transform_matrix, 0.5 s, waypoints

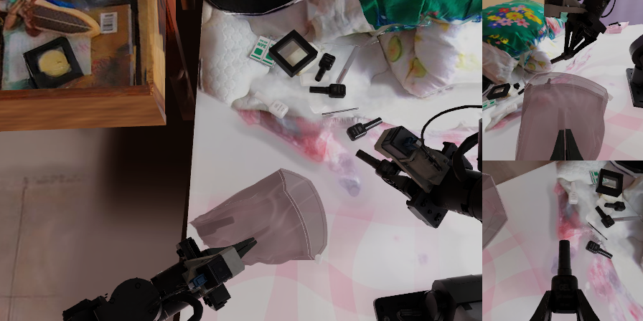R 211 -244 159, 49 40 -77, 73 -68 11, 24. L 139 -14 154, 39 -91 -14, -92 -37 -15, 3. Camera 67 7 815, 29 -4 -96, -15 -99 0
right matrix: 0.482 0.727 0.490 0.211 0.612 -0.679 0.405 -0.244 0.627 0.105 -0.772 0.159; gripper: 0.024
left matrix: -0.083 -0.916 0.392 0.139 -0.191 -0.372 -0.909 -0.014 0.978 -0.151 -0.144 0.154; gripper: 0.003

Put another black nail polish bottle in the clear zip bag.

right matrix: 0.184 0.929 0.321 0.197 0.735 -0.347 0.582 -0.215 0.652 0.129 -0.747 0.179; gripper: 0.000
left matrix: -0.072 -0.918 0.390 0.139 -0.199 -0.370 -0.907 -0.014 0.977 -0.143 -0.156 0.153; gripper: 0.000
